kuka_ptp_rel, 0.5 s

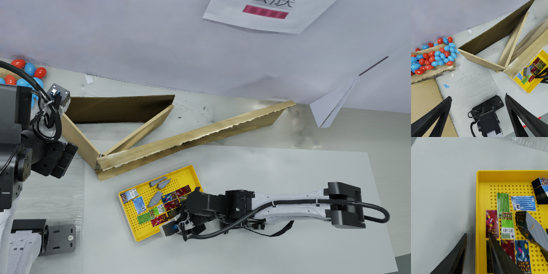R joints 80 70 20 -9 -15 -24, 2 -50 30, -17 54 -82, 95 30 0, 35. L joints -5 60 82 -88 11 22, 185 264 287, 38 -22 -90, -49 -87 0, 88. Camera -2 204 917, 27 -39 -88, -12 -92 38

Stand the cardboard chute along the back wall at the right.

R: PTP_REL {A1 2.72, A2 -9.99, A3 14.84, A4 -24.87, A5 9.31, A6 -0.09}
R: GRIP(34.9)
L: GRIP(88.6)
